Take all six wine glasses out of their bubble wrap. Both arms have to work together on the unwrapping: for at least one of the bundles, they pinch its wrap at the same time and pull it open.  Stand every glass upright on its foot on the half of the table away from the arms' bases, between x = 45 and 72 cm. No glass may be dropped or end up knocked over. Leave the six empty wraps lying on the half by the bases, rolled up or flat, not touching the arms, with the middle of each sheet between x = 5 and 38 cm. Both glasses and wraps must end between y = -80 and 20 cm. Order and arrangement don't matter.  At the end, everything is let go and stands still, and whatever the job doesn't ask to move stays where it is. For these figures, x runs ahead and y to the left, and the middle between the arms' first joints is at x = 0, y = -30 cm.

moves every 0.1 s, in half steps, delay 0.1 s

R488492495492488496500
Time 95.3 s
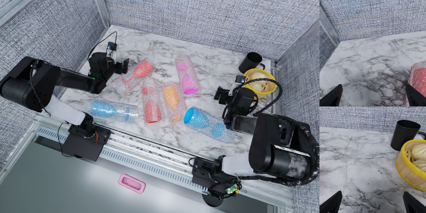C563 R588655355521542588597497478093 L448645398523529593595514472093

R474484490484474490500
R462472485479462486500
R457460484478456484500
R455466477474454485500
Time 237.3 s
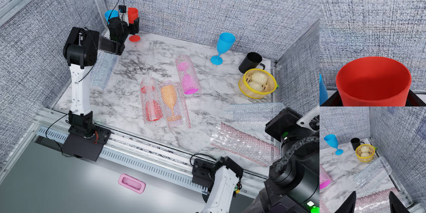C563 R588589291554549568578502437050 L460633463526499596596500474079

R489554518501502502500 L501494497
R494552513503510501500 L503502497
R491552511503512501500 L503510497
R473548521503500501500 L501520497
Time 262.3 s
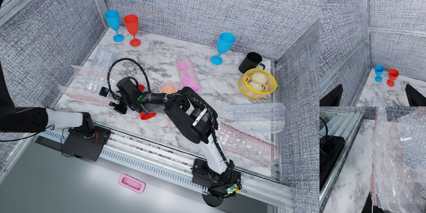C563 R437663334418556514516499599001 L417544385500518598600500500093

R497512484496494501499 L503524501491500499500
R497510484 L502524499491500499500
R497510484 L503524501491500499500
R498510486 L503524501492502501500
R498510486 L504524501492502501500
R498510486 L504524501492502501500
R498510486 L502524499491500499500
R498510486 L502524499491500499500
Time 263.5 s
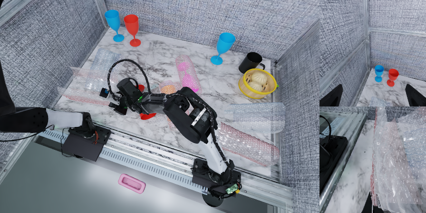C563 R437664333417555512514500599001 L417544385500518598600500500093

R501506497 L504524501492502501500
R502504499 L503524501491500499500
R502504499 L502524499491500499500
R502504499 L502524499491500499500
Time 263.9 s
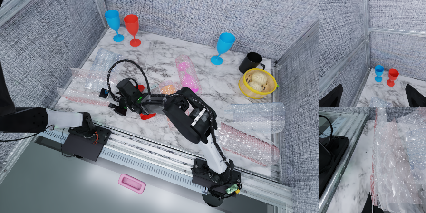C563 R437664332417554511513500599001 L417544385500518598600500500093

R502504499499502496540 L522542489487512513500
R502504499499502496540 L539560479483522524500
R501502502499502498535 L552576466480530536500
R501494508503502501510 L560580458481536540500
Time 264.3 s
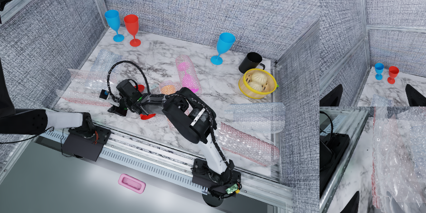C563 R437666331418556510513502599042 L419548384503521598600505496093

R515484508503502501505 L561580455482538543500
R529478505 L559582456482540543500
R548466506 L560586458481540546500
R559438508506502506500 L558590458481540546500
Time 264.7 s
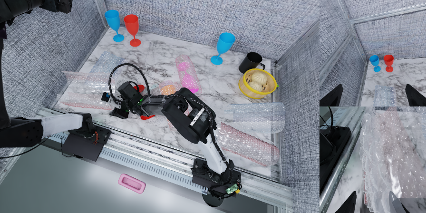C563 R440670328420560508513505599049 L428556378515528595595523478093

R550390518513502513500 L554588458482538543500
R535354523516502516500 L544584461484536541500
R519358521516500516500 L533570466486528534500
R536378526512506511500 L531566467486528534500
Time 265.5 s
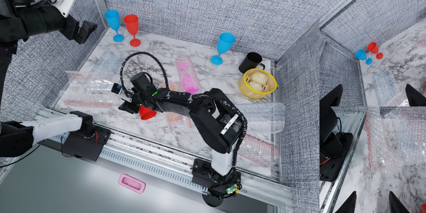C563 R455653331420558513519504598049 L442572369533544583571547447093

R586432546509524503500 L523570465486524534500
R588440545509526503500 L521570466488524533500
R589444547509526503500 L520572464488524533500
R587448543509524503500 L518572465488522533500
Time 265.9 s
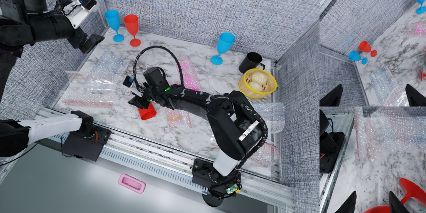C563 R468649336422559520529505596049 L448579365538552577556553436093

R592450544511526503500 L518570465488524535500
R591452542512526505500 L516568465488524535500
R591454540512524505500 L515568468488522535500
R591452542512524505500 L515572468486524536500
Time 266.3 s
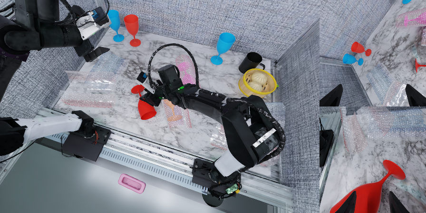C563 R481648341425560529540505592049 L453585361540559570539558429093

R591450542514524504500 L515574468486524536500
R589448536514522504500 L515574468486522536500
R588450533514522504500 L516576465487524538500
R588450533514522504500 L514576466487524538500
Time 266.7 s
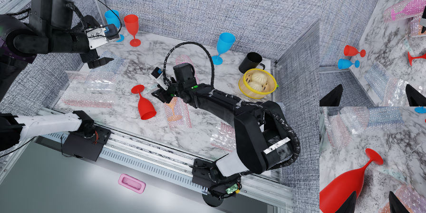C563 R496646346430560539552505586049 L457592357541566563522560423093

R588454531511520503500 L510572467489524537500
R588454531511520503500 L509572468489524537500
R589456528513520502500 L510572465489524537500
R588460524513520502500 L510572465489524537500
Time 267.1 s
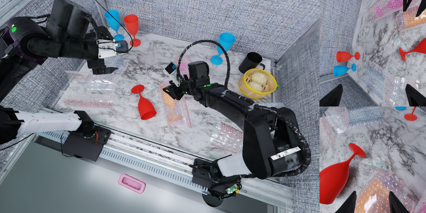C563 R509645351435560547562505578049 L462599353540573556504560420093

R590460524513520502500 L510572465489524537500
R590458526513520502500 L508572466489524539500
R588458526513520502500 L506572467489524539500
R588458524513520502500 L504572465489526539500
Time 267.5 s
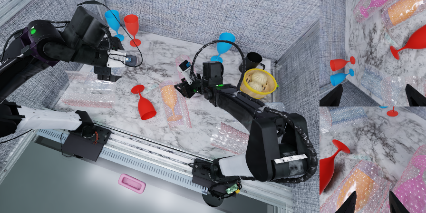C563 R524645355441559555571505570049 L467606349537579549485557419093

R590458524513520500500 L501572464489526539500
R587458522515520500500 L501568464491526538500
R560458516515514500500 L506576460491530543500
R530456509515506500500 L509582457490532547500
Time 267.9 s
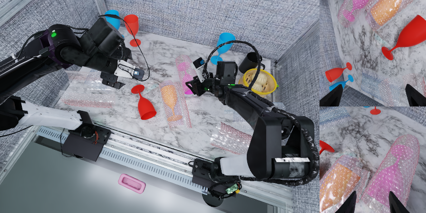C563 R537645358448559562579505561049 L471614345532585542467551421093

R512456505515500500500 L510588453491536549500
R506456504514500498500 L508586453491538551500
R508458504514500498500 L504582455491538551500
R508458506514500498500 L504580455491538551500
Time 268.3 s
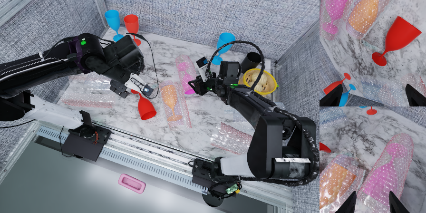C563 R539644359449559563580506560049 L478624339523591534445541427093

R508458506514500498500 L502580455491540551500
R508458506514500498500 L502576453493540551500
R508458506514500498500 L499570456493538549500
R508456506515502500500 L496560461494534546500
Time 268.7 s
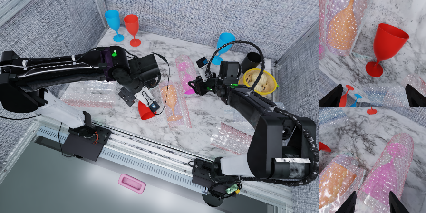C563 R539645358449559562580505560049 L484636333510596527425525439093

R508456506515502500500 L492546469496530539500
R508456506515502500500 L485524480498520528500
R508458506515502500500 L479520480498518526500
R508458506515502500500 L477518482497516524500
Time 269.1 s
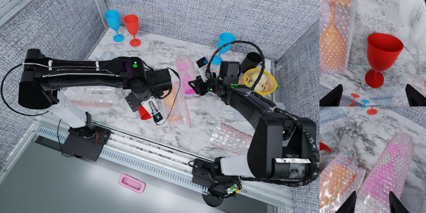C563 R539644358449559563580505560049 L487643329502597525415515449093

R508458506514500498500 L479522480498516526500
R509458508515500500500 L475524481496514527500
R509458508515502500500 L476520483498514526500
R509458508515502500500 L476518485498514526500
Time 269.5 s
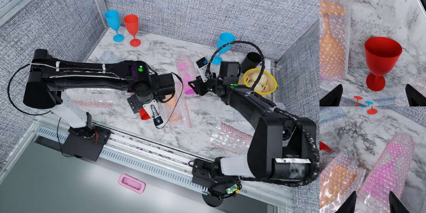C563 R539644358449559562580505560049 L488645327499597524412510454093

R507458508515502500500 L476518483498514526500
R509458508514502498500 L474516483497512524500
R509458508514502498500 L469512487499508521500
R509458508514502498500 L468506491498506520500
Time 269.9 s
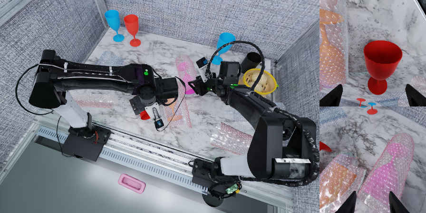C563 R539644358449559562580505560049 L490647326496597524409507459093

R509458508515502500500 L468504491498504520500
R509458508515502500500 L468504491498504520500
R509462508512502498500 L466504492498504520500
R507468508510502499500 L463506491498504520500
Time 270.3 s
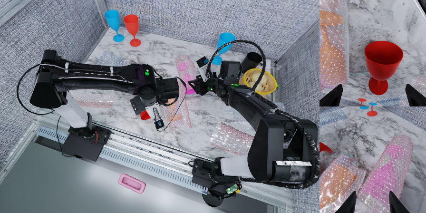C563 R539643358449558563580504560049 L490647326497597524409507459093

R507470508510502499500 L463506491498504520500
R507470508510502499500 L463506491498504520500
R509470508510502499500 L463506491498504520500
R509470508510502499500 L463506491498504520500
R509470508510502499500 L466504492499504517500
R507470508510502499500 L471504495499502515500
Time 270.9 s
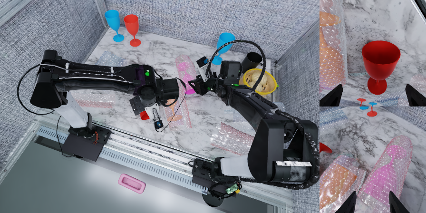C563 R539643358449558563580504560049 L489648325494597523408504460093

R507470508510502499500 L478504497499500511500
R504474507510500499500 L483504499501500508500
R504478507508500499500 L485502499500500506500
R504478507508500499500 L487502498500500506500
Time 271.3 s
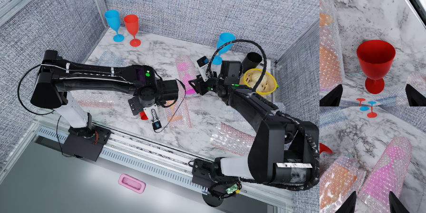C563 R539642358449557564580504560049 L487648325491597523408501461093

R504478507508500499500 L487502498
R504478507508500499500 L487504498
R504478507508500499500 L487504500
R504478507508500499500 L489504499
R502482508506500500500 L489504499
R502486508 L489504499
R501488508 L489502499
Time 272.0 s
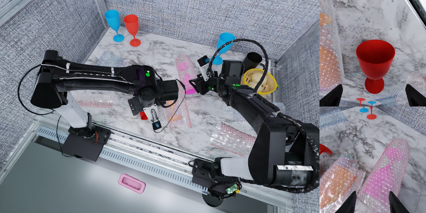C563 R540641358449556565580503560049 L487648325491597523408501461093

R501488508 L489502499
R501490508 L489502499
R501490508 L489502499
R501490508 L491502499
R520472489504506499500 L490518503
R538456473504510499500 L491532505
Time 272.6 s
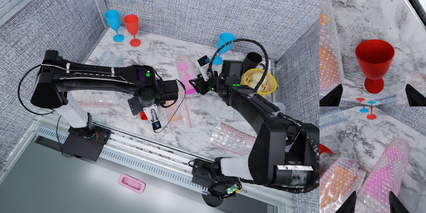C563 R540640358449556565580503560049 L487648325491597523408500461093

R554444458504514499500 L490546507
R540466462498510501500 L494540506
R536484455492508501500 L499538511
R538494448486510502500 L500540515
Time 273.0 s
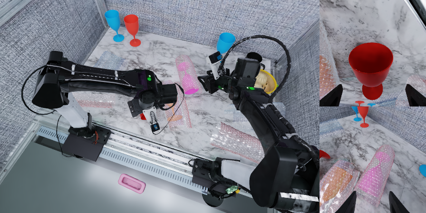C563 R548629355454552572584498554049 L486653325488597523408498462093

R547482439488512502500 L497548516
R535482451492510501500 L498538513
R513498469490502501500 L499544515
R497514484488498502500 L499552517
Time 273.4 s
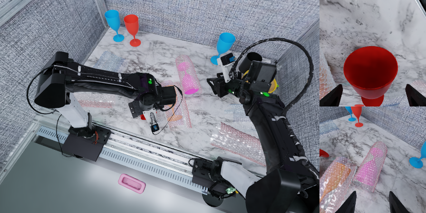C563 R555624348460552575588498548049 L485659326488597523408498462093

R495518491490498503500 L493558519
R495514497492498502500 L495554518
R497510499494500502500 L500536515
R497510499 L502524512
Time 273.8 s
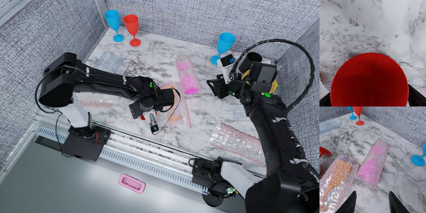C563 R555625347459554574587499549049 L484666328487597523408497462093

R497512499494500502500 L501514508501500497487
R497512499494500502500 L498510507501498497487
R497510499 L496510506500498500492
R497512499494500502500 L493508504
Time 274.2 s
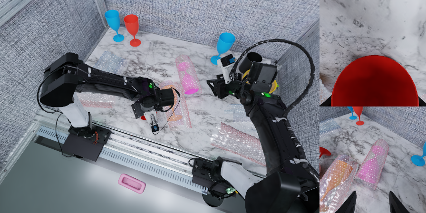C563 R555625347459554574587499549049 L485667329490597523407499462081

R497510499 L493508504
R497512499 L493508504
R499512498 L493508504501498502487
R497510499 L493508504501498502487
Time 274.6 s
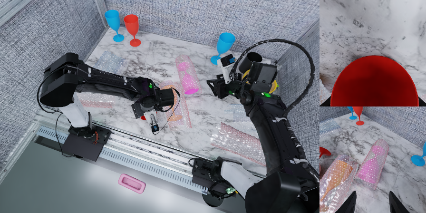C563 R555625347459554574587499549049 L485668329490597523407499462080

R497510499 L493508504501498502488
R497512499494500502500 L493508504500498500489
R499512498 L493508504501498502489
R497510499 L493508504
R497510499 L493508504
R497512499 L493484504
R497512499 L493462504
R478518478494504500500 L493448504
R457524457491510499500 L495436504
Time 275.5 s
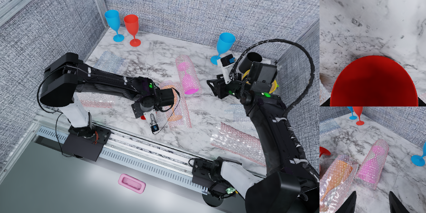C563 R555625347459554574587499549049 L485667329489597523408498462079

R441530439491514497500 L497432503
R463528457491516499500 L492444502
R475534462489522499500 L492448520501490489490
R474544458485526499500 L489452537500482481490
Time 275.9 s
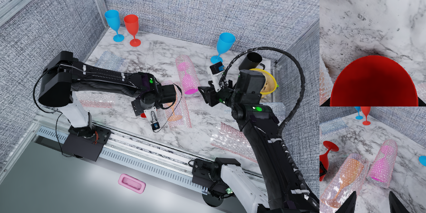C563 R545625338460553574587498549049 L485661329488597523408498462079

R456548443485524499500 L491450549500476475490
R476534459489522499500 L496458533500484479490
R488538462489528497500 L503464528501486477490
R484546457488530495500 L503468530500484475490
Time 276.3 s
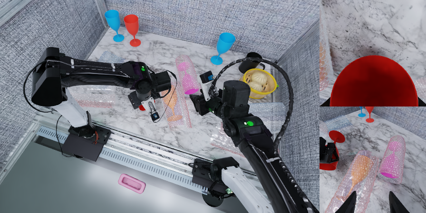C563 R537627331462554575589499546049 L483656337492597524413505452079

R468554441488528495500 L505462542500478468490
R488544457490528495500 L503466530500482473490
R501544464492534494500 L507466529500484473490
R498548461492536494500 L510468530499482471490
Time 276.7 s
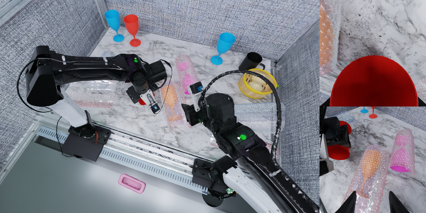C563 R528631322465556575590500543049 L482653343499597524418513444079

R482552443494532494500 L510464543500478466490
R500540462496532493500 L508468531502482472490
R508538466498536494500 L514466531503482470490
R509538462500538494500 L517466534502480468490
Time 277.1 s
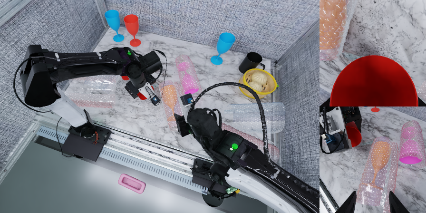C563 R521635313468558575592501539049 L482651349505597524425519436079

R490544442500532494500 L517462547501476464490
R507538464499532492500 L515466535502480468490
R510534474504536494500 L522462537504482465490
R502528472510536497500 L527458540505480463490
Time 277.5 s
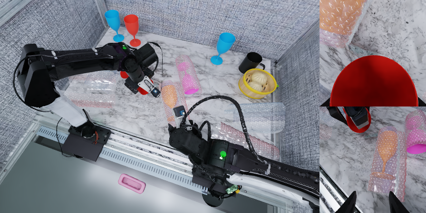C563 R516641304473562574594500534049 L481649355511596525434526429079

R478526457515530500500 L527456552504476459490
R474534471518534503500 L530452560504474459490
R476542491519538507500 L535450562505474456490
R477546501522536510500 L540446565506474454490
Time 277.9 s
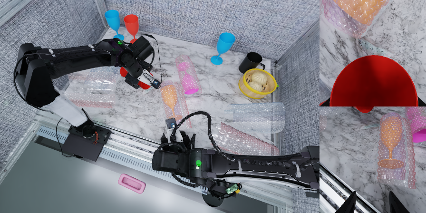C563 R510650296482563576596496526049 L482648362518595527446533422079

R483520507521528512500 L546442578507470449490
R489496510519518513500 L548440590506468448490
R498478513516512512500 L547446575506476454490
R502478512516508505500 L547446580506474454490
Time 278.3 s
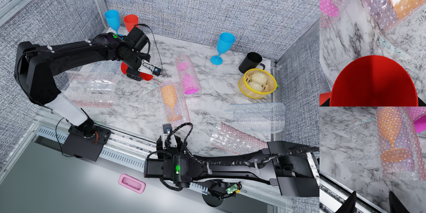C563 R508656295489561579599498515049 L483644373528591532464541416079

R506482511515506501500 L547442581506474452490
R506482511516506499500 L542444573507476456490
R506482511516504497500 L541440581508474453490
R507482510516504497500 L540436584507472451490
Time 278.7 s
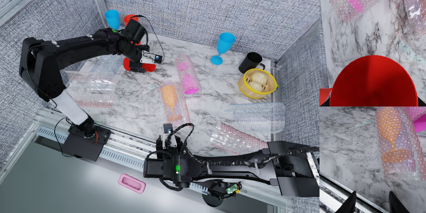C563 R507656295489560579599501514049 L485642383536586536482544412079

R507484510515504495500 L538438574509478455490
R507486510513504496500 L537434583510474453490
R507486510513504496500 L536430587511472448490
R509486510515502495500 L537434574511478455490
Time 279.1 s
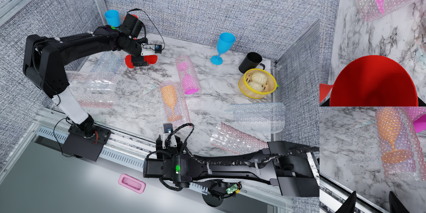C563 R507656295489560579599501513049 L487640392542581541500545411079

R509486510515502495500 L533428582512474452490
R509486510515502495500 L534424586513472450490
R509486510515504493500 L532418599513468443490
R511486509515504493500 L529416608515464441490
